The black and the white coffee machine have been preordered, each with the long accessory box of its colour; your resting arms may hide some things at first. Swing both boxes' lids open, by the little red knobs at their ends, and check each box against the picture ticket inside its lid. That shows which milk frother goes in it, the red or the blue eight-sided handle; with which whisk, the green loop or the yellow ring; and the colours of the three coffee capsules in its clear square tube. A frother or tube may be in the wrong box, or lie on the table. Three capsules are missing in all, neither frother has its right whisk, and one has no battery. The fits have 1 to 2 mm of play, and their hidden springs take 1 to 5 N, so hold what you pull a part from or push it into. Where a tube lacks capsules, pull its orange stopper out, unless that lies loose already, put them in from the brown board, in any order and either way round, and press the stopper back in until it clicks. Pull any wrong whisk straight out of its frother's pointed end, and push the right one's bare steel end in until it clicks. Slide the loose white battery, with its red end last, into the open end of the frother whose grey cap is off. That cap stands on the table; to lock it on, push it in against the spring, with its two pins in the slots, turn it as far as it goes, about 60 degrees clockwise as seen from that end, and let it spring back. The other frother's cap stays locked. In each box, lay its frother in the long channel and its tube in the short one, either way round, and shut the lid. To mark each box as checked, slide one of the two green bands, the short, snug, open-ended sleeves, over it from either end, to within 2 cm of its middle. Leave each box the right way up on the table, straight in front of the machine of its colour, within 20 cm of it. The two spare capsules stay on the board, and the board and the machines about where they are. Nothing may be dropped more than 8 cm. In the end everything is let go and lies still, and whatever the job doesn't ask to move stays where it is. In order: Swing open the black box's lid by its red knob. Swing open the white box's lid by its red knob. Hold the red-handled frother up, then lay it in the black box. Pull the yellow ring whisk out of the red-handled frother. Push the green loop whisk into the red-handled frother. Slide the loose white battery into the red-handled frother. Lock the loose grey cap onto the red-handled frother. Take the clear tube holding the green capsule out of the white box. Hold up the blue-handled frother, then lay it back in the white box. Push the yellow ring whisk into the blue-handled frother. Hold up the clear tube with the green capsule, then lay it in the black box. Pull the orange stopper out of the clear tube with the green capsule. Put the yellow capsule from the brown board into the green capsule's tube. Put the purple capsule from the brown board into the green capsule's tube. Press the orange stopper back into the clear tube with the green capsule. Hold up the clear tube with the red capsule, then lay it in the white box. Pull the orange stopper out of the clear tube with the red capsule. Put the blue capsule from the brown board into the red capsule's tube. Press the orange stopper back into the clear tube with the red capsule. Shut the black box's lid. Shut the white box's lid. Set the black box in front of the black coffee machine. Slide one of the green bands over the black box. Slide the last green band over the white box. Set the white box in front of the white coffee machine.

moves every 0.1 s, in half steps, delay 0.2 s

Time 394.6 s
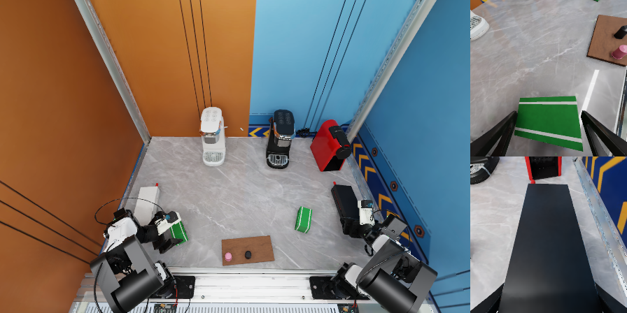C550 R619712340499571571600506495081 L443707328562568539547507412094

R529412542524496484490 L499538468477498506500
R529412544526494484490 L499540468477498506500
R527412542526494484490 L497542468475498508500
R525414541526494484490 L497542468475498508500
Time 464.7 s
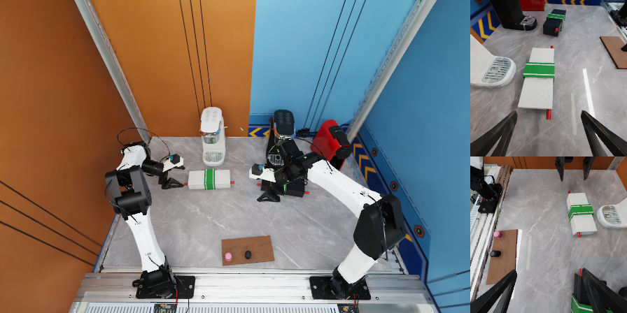C550 R520677356432573502500498600095 L441695381579560507509500400094

L508482487
L508482487
L507484491
L503484495
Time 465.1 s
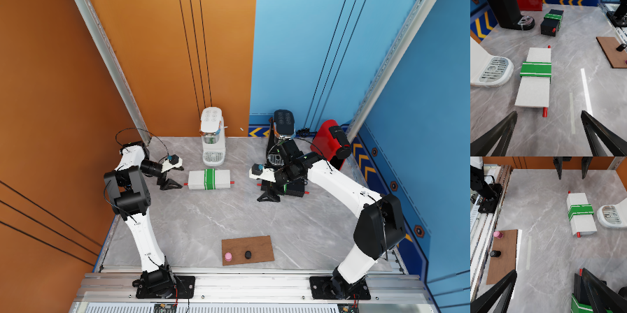C550 R520677356432573502500498600095 L442694379580560505508498400094

L502486498
L500492500
L500496502
hold
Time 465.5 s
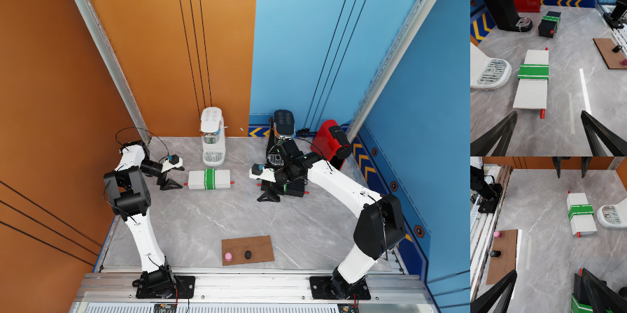C550 R520677356432573502500498600095 L442693378580560504507498400094

hold
hold
hold
hold
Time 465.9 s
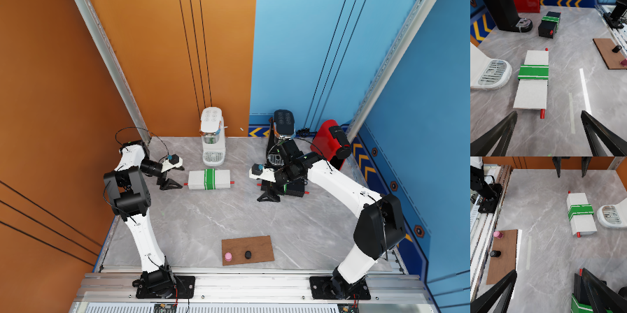C550 R520677356432573502500498600095 L443693378580560504507498400094

hold
hold
hold
hold
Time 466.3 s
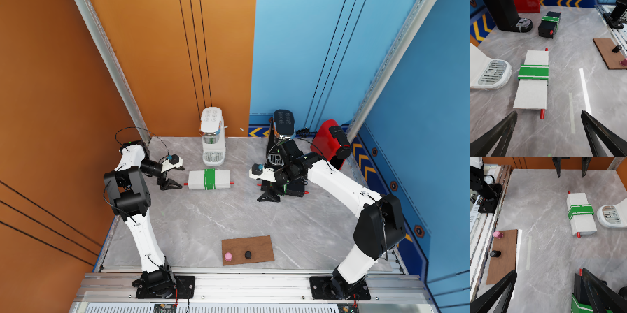C550 R520677356432573502500498600095 L443693378580560504506498400094

hold
hold
hold
hold
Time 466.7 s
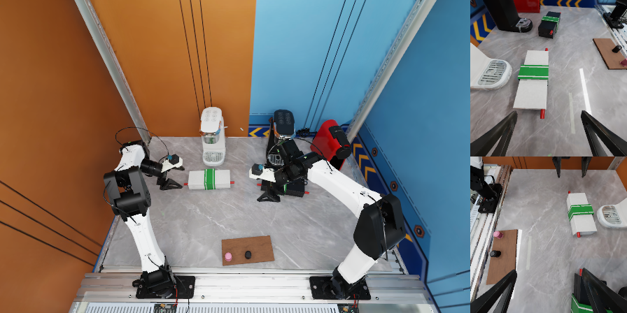C550 R520677356432573502500498600095 L443693378580560504506498400094

done
